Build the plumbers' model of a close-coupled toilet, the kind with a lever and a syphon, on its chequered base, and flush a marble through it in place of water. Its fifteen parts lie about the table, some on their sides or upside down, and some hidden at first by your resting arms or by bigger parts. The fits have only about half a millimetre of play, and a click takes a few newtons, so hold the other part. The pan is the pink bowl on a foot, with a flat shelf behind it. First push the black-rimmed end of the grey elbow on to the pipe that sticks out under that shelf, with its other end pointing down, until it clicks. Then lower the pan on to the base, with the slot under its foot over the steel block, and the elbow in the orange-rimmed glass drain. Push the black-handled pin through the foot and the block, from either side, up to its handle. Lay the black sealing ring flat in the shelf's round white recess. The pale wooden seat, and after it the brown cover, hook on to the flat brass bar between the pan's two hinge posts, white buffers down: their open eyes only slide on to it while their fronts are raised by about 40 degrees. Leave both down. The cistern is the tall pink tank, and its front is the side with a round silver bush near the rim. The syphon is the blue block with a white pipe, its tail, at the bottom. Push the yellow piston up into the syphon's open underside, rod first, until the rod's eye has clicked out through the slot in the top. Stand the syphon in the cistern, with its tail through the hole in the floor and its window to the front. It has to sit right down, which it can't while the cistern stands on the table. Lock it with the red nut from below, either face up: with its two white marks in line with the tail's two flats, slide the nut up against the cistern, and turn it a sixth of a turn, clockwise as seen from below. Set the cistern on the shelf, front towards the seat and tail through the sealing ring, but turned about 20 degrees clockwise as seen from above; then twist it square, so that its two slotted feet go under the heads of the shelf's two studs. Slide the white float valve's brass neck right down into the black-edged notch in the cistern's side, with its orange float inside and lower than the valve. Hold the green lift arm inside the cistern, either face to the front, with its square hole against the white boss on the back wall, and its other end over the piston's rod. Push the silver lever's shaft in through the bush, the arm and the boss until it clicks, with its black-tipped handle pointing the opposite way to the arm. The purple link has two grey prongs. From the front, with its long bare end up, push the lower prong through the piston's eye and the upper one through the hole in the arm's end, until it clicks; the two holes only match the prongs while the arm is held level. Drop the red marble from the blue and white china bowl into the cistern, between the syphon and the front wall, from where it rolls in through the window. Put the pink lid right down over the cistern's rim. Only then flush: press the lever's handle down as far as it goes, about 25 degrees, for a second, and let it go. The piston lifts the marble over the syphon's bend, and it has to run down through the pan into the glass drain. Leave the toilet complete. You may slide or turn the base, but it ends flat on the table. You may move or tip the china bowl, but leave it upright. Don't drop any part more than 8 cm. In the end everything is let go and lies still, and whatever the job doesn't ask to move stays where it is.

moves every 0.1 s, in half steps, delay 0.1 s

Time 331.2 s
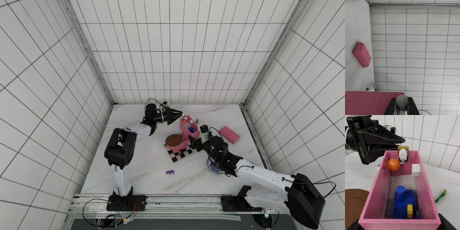C551 R532672357452523585587506548077 L518664392597499524499400498014

L500506500
L500504500
L500504500
L500504500
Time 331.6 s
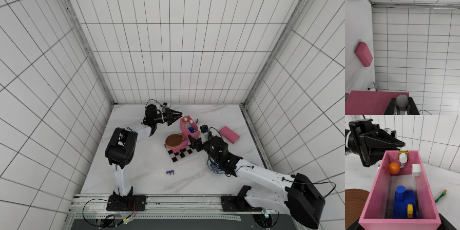C551 R532672357452523585587506548077 L518666392597499524499400499014

L500504500
L500504500
L500504500
hold
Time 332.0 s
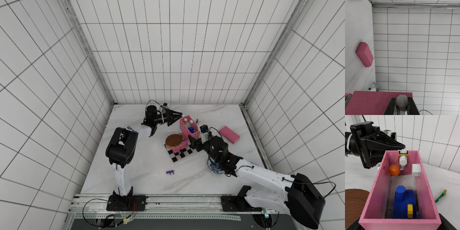C551 R532672357452523585587506548077 L518667392597499524499400498014

hold
L500504500
L498504499
hold
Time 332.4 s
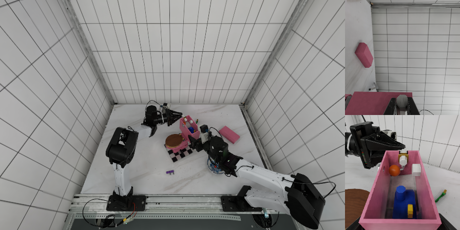C551 R532672357452523585587506548077 L518667392597498524499400497014

L500504500
L500504500
L500504500
L500504500
L500504500
L500504500
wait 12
R500470500500500500462 L500502500500500500514
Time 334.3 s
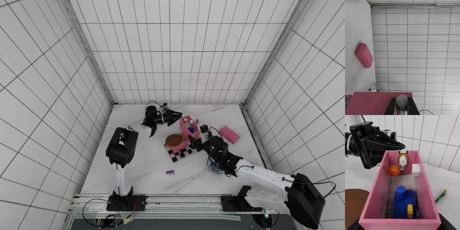C551 R532672357452523585587506548077 L518667392597498525498400496014

R500440500500500500462 L499500502500500500510
R498408499500500500479 L499498502500500500508
R497408501503502502478 L499486502
R512384500505506510478 L499486502
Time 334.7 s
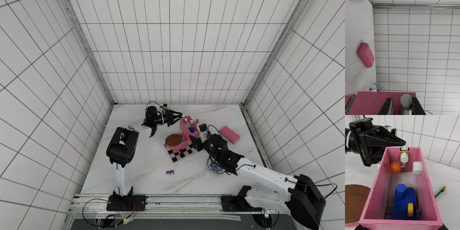C551 R532672357453531583587504548063 L518668392597499525499400498024

R522356499509512520490 L499486502
R521356501514512523490 L499486502
R517358503521510527490 L499486502
R519342507525514532490 L499486502
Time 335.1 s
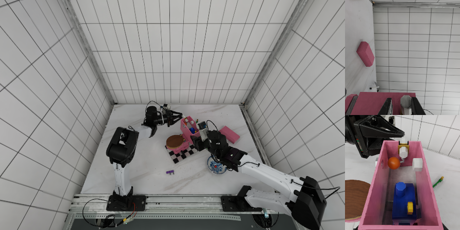C551 R534672355456543579588503547063 L518668391597499524499400498024

R514342511528514531490 L499486502
R509342512530512532490 L499484502505498499500
R509344517535512535490 L499484502505498499500
R508342519537512536490 L499484502507498497500
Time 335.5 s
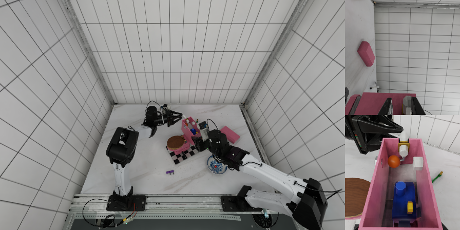C551 R535671354458547578589503546063 L518669392597499524499400499023

R506342517538512534490 L500482500507500497500
R506342517538512534490 L500484500507500497500
R505342519538512534490 L500484500505500499500
R507342520538512534490 L500486500
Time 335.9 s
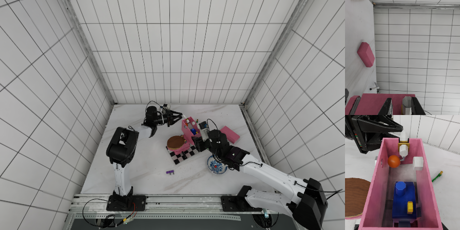C551 R535671354458547578589503546063 L518668392597499525499400498023

R507342520538512534490 L500488500
R507342520538512534490 L500488500
R507342520538512534490 L500488500
R507342520538512534490 L500488500
R505342519538512534490 L500490500
R500500500500500500490 L500500500500500500500
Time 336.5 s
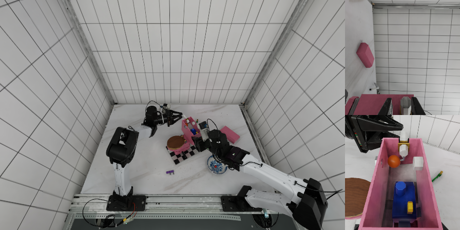C551 R535671354458547578589503546063 L518668392597498525499400498023

L500500500
R502496501
R500494500
R500494500
R500496500502500501524 L478496498
R502496501500500500524 L457490498
R500496500502500501520 L440488495
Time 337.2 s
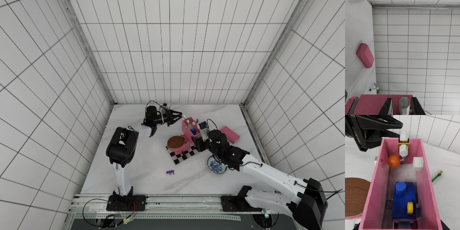C551 R535672354458547578589503546075 L516667393597498526499400497023

L434490486
L460508478495506501500
L486522477492508502500
R512496479 L503528479489510503500
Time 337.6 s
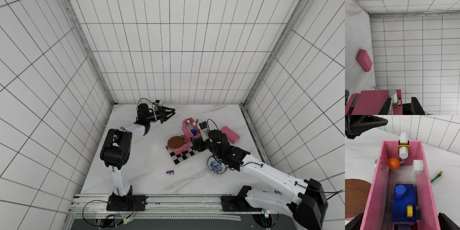C551 R535671354458547578589503546085 L506661394596496529498400493023

R525492459 L507530481489508503500
R535490437 L506530483489508503500
R539498430 L505530484489506503500
R553524450484516500500 L505524487492506502500
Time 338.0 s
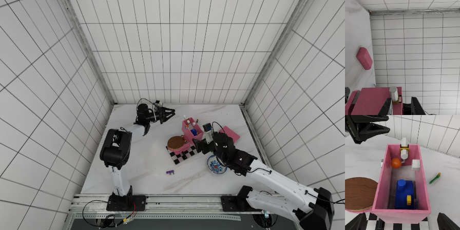C551 R538666348455542579588505548085 L506662393596497527498400494023

R569550471471532501500 L503518490495504501500
R578564486463542503500 L502510497
R582568488461546507500 L501508498
R589564488462550510500 L502504501
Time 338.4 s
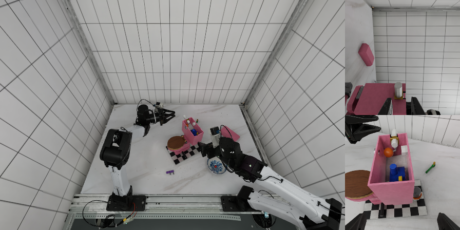C551 R545667343461547580592512537085 L506664392597498525499400497023

R588560485463550511500 L501504503
R586558484462550512500 L499504502
R586560484462548512500 L499504502
R585560483462548512500 L501504503
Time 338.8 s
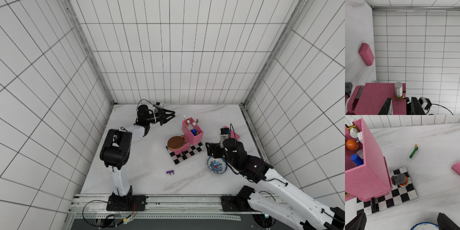C551 R557672342476556579596524513085 L506664392597498525499400497023

R581556478462546512500 L501504503
R575556475461544514500
R574554474460542516500
R572550473462542517500
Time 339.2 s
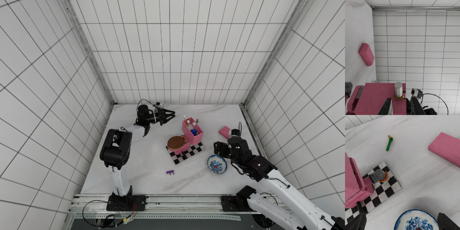C551 R569678341490566574594531485085 L506664392597498525499400497023

R568546473464540518500
R565542474464540518500
R564540475464540518500
R562538474465538519500
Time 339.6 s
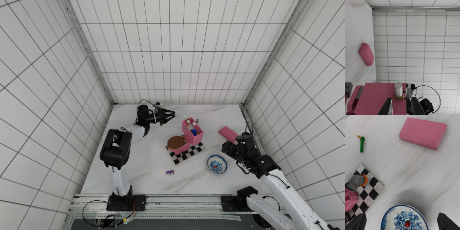C551 R581683340500576565584536459085 L506664392597498525499400497023

R558534477465538519500
R557534476466538522500
R556530477466538522500
R557530476467538520500
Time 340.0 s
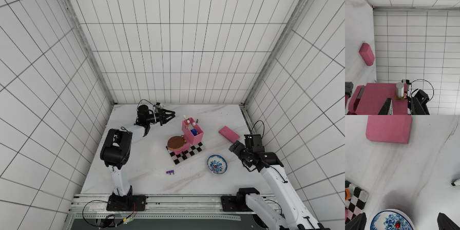C551 R593688338507585553568535435085 L506665392597498525499400497023

R556528477467536520500
R554528476469536521500
R556526477469538521500
R554528476468538523500
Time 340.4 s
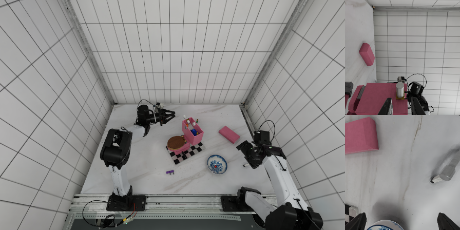C551 R604693337508592537549529418085 L506665392597498525499400497023

R554528476468538523500
R555528475468538523500
R553526474468540523500
R531518479475526518500
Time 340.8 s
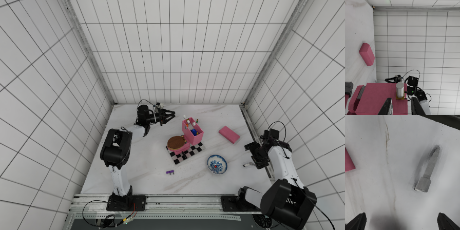C551 R615698336506597523527521406085 L506665392597498525499400497023

R527516479476526516500
R523514477476524516500
R529516478476526516500
R518514478480520514500
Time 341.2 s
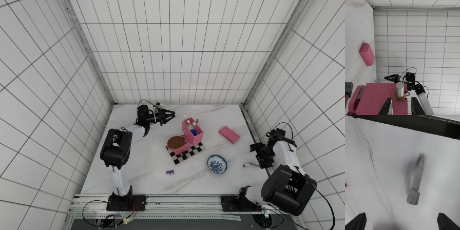C551 R622700336503599515513514402085 L506665392597498525499400497023

R509512477480516514500
R508508479481516512500
R511508481481516512500
R509510477481516512500
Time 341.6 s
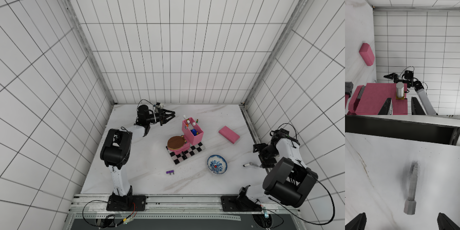C551 R626702336501599510504510401085 L506665392597498525499400497023

R507510476481514512500
R507510476481514512500
R507510476481514512500
R502508478482510510500
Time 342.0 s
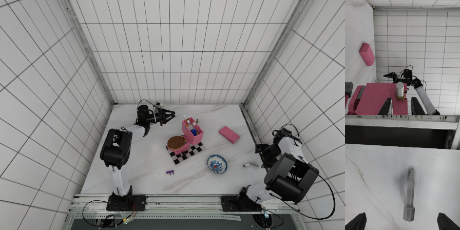C551 R629703335499600507498507400085 L506665392597498525499400497023

R496504479485508510500
R492502479486504508500
R492502479486504508500
R492502479486504508500
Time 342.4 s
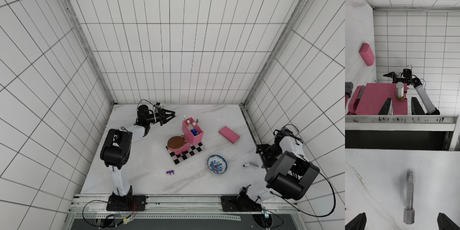C551 R630704335498600506496506400085 L506665392597498525499400497023

R492502479486504508500
R493502480489502507500
R494502483491502504500
R496502488495500501500
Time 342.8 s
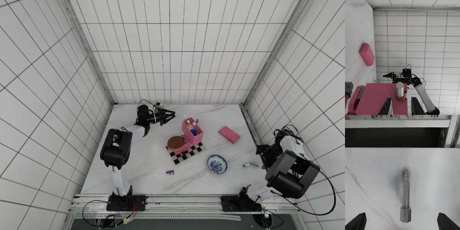C551 R630704334495600502494502400085 L506665392597498525499400497023

R498500496
hold
hold
hold
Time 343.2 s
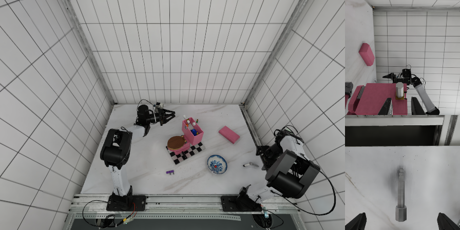C551 R629704332495600500494500400085 L506665392597498525499400497023

hold
R500522504501500498460
R500540504501500498460
R500550504501500498472
R496554502500498500493
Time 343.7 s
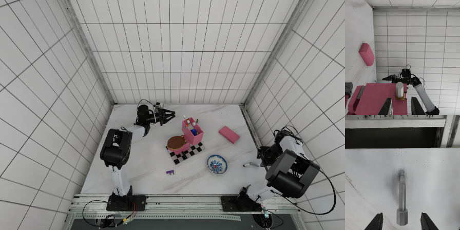C551 R630706333495600500493500400045 L506665392597498525499400497023

R497546505
R499538506
R497534505
R495526504
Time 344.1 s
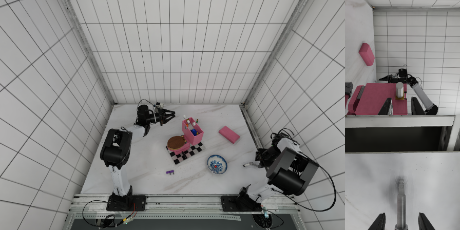C551 R630712333495600500493499400041 L506665392597498525499400497023

R495524501
R495526501
R493528500
R492530498
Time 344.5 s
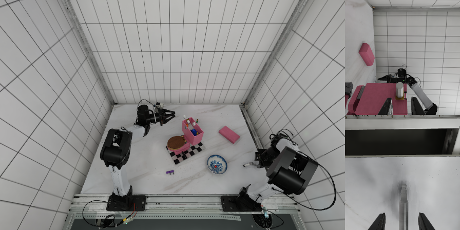C551 R630714333495600501493500400041 L506665392597498525499400497023

R492522498
R492516498
R494512499
R492512498
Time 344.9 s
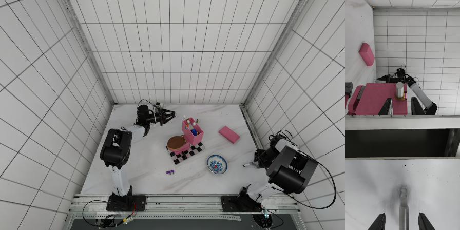C551 R630716333496600501493500400041 L506665392597498525499400497023

R490512497
R490512497
R492510498
R496506500
